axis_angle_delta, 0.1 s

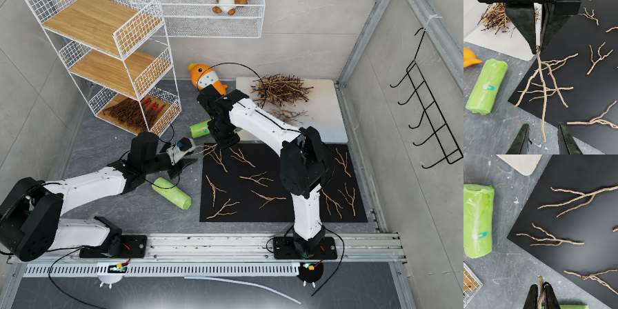R 326 -31 134, 19 8 -98, -82 -53 -21, 5. L 269 67 126, 47 -74 -49, -88 -44 -18, 27. Camera -173 -47 891, 51 -2 -86, 0 -100 3

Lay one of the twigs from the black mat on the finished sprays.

right gripper: 0.0
left position: 0.2 -0.7 1.0; rotation: -0.39 -0.55 -0.74 2.6; gripper: 2.6
